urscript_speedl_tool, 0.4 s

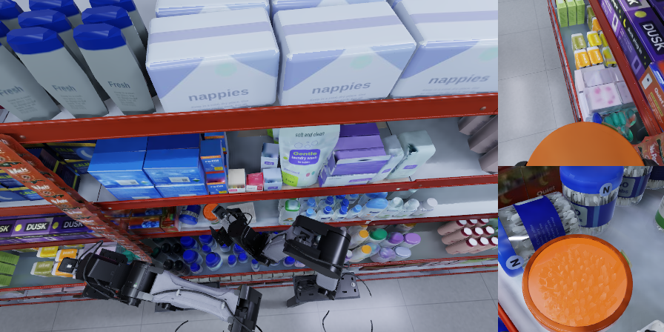R -123 920 317, -65 45 61, 68 -3 74, 83. L -440 766 116, -78 60 17, 19 -3 98, 68. Camera 980, -2 86 51, 100 2 0

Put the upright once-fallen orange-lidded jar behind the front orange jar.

speedl(in_tool([0.015, 0.001, 0.059, 0.00, -0.03, 0.00]), a=5) # right
rq_move(24) # right
speedl(in_tool([0.000, 0.000, 0.000, 0.00, 0.00, 0.00]), a=5) # left
rq_move(79) # left
